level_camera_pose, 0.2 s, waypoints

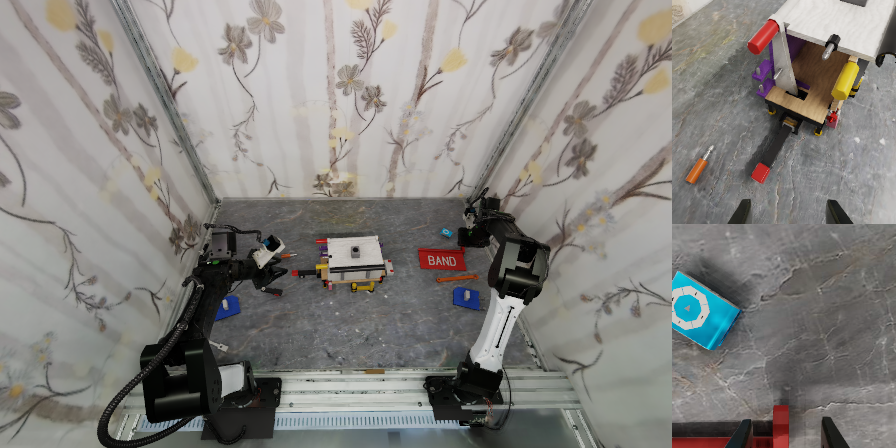R 508 858 617, 3 95 31, 100 -2 -5, 38. L -160 720 429, 68 59 43, 53 0 -85, 41. Camera 893, 1 77 64, 100 -1 0
R627714404503595531600498495038 L460680357568559543553500415041

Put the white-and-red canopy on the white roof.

R627717404503596530600499494037 L461679358570558542552500415042
